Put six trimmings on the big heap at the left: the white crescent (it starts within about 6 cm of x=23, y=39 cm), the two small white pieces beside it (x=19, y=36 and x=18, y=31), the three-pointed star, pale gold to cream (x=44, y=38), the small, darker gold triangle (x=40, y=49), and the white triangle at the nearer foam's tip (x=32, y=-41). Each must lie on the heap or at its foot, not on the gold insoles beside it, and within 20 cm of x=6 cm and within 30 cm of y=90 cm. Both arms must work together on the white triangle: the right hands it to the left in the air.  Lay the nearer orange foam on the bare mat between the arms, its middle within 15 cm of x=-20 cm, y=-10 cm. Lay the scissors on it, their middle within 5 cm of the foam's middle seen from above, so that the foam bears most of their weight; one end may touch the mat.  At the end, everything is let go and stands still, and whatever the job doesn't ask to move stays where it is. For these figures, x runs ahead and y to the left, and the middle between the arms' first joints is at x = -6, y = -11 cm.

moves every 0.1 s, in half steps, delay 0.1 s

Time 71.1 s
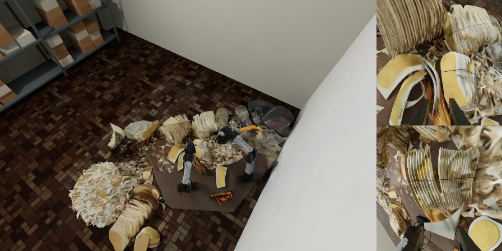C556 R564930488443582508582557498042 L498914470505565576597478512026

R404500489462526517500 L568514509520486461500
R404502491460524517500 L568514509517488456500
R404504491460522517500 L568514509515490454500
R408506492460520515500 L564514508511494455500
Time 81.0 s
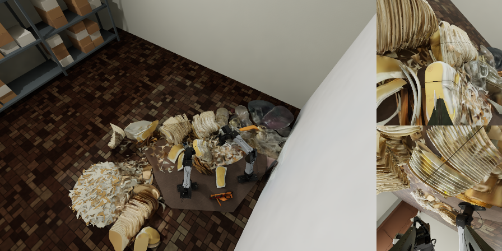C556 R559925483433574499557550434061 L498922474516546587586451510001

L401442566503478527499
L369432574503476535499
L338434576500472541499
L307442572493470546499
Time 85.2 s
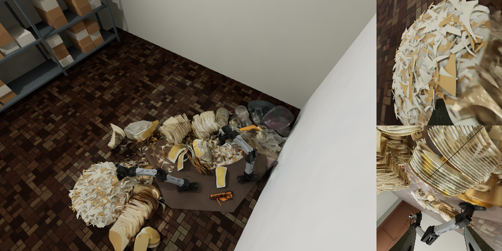C556 R559925483433574499557550434061 L322945408426567506552553567001

L489542494
L491532492
L495522493500498498516
L497516493500498498516
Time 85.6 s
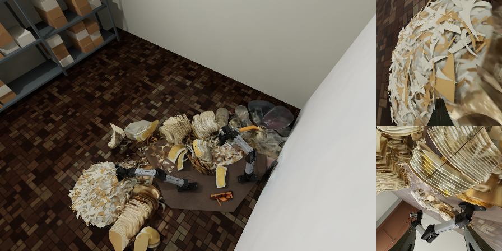C556 R559925483433574499557550434061 L320950408426567506553552567003

L502510492501498496511
L505508493
L511494494
L517482495
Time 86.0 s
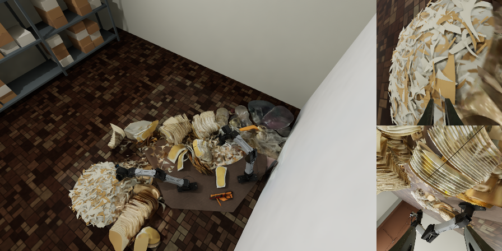C556 R559925483433574499557550434061 L320950408426567506553553567016

L521466496
L523446496
L519442498
L513438498500500508500
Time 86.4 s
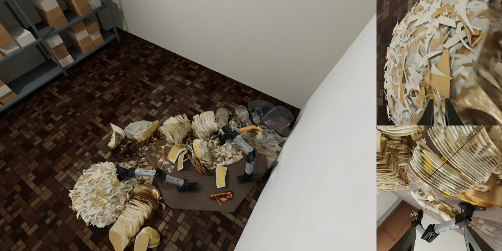C556 R559925483433574499557550434061 L323952408430571505555550567016

L511438498502500509500
L511440498502500509500
L509446498500500508500
L509448498500498508500
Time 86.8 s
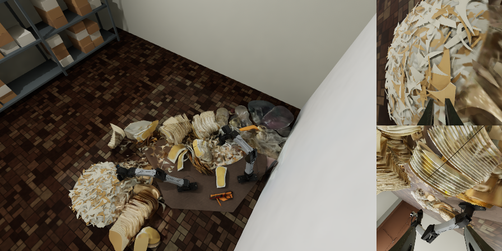C556 R559925483433574499557550434061 L323951408429570505555550567016

L509458498
L507478497
L504506499
L502526498501500494500
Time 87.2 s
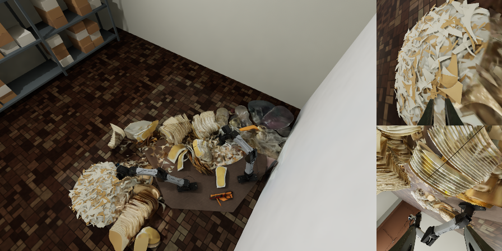C556 R559925483433574499557550434061 L324941408425566505552553567016

L502526500499500494500
L500518500
L498514500
L498514500
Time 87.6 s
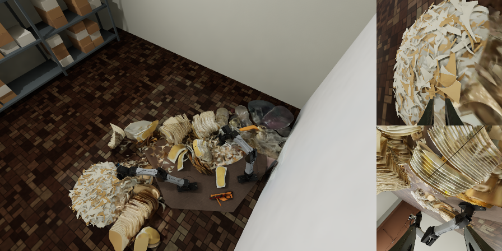C556 R559925483433574499557550434061 L324943408426567505552553567016

L498514500
L498512500
L498512500
L498512500
L496510499
L498508500
L498504500
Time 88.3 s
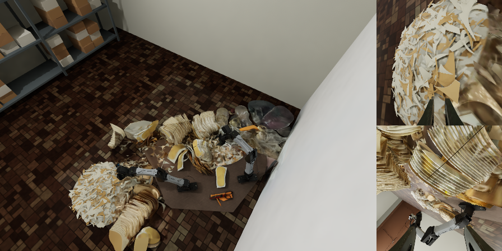C556 R559925483433574499557550434061 L324944408427568505553552567016

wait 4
L501498504502500500500
L509502516505498497500
L524510535510498492500
L543518559515496485500
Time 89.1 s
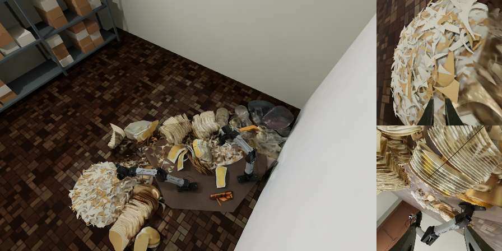C556 R559925483433574499557550434061 L324945408427568505553551568016

L568526580518496479500
L588510595523492478500
L605488600527488479500
L621482599529482477500
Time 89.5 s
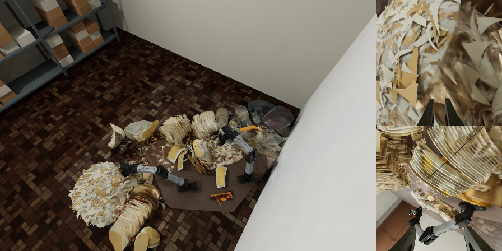C556 R559925483433574499557550434061 L332956419437577509559540570016

L638492596528478473500
L655508591527476467500
L669520582523474464500
L682524568520470461500
